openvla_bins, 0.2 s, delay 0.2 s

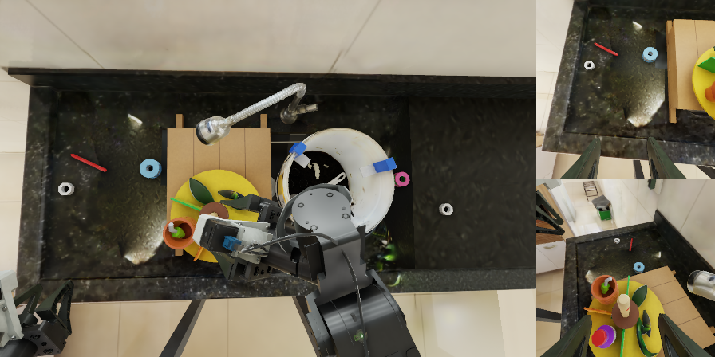R -72 73 394, -85 -18 49, 27 -96 11, 68. L -359 186 424, -11 -52 85, 99 -8 8, 47. Camera 692, 6 -8 -99

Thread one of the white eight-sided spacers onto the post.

147 133 129 124 133 144 187 119 117 145 132 126 113 132
